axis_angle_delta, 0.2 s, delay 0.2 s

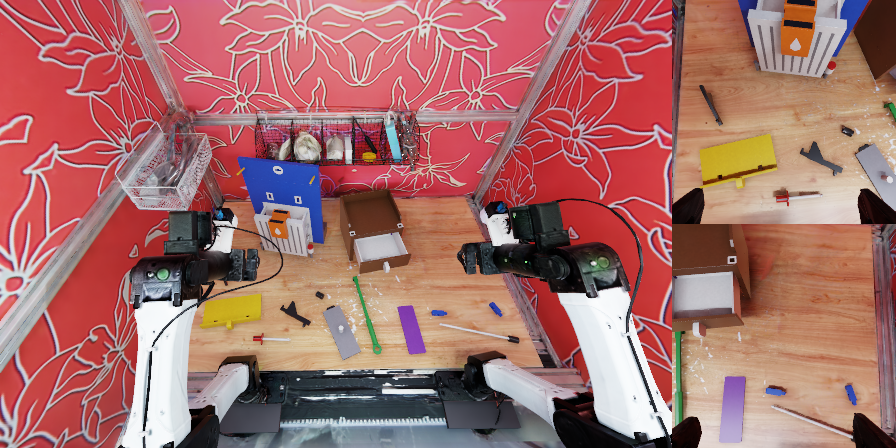R 213 -277 329, 62 6 -78, 10 -100 0, 93. L 206 300 329, 62 -5 -78, -8 -100 0, 93. Camera -153 63 862, 66 0 -75, -1 -100 -1

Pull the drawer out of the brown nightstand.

right position: 3.0 2.4 -1.5; rotation: 0.88 -0.41 -0.24 2.5; gripper: 7.3
left position: 0.0 0.0 0.0
